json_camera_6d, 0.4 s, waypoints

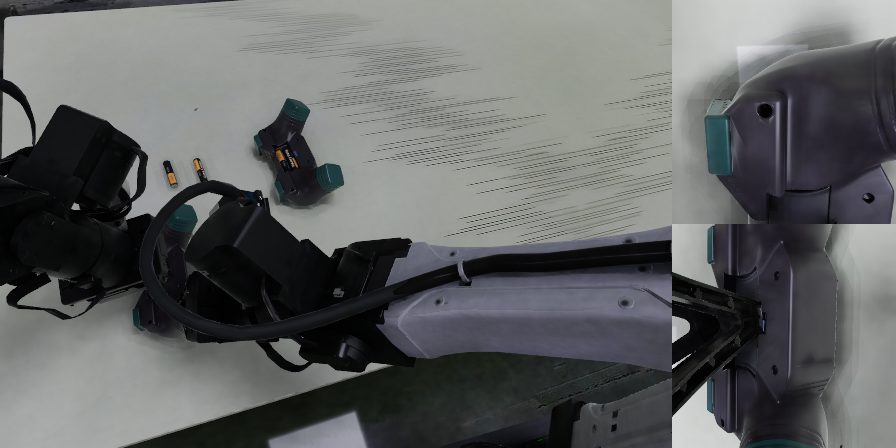R -148 90 509, -69 14 71, 72 10 69, 37. L -213 57 537, 9 26 96, 95 -32 0, 30. Camera 562, 14 -50 -86
{"right": {"position": [-0.148, 0.090, 0.509], "rotation": [-0.028, -0.986, 0.167, 0.722, 0.095, 0.685], "gripper": 0.037}, "left": {"position": [-0.213, 0.057, 0.537], "rotation": [-0.303, -0.913, 0.275, 0.949, -0.315, -0.002], "gripper": 0.030}}

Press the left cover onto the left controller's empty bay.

{"right": {"position": [-0.148, 0.090, 0.509], "rotation": [-0.028, -0.985, 0.168, 0.722, 0.096, 0.685], "gripper": 0.031}, "left": {"position": [-0.207, 0.045, 0.524], "rotation": [-0.296, -0.925, 0.240, 0.948, -0.314, -0.040], "gripper": 0.029}}
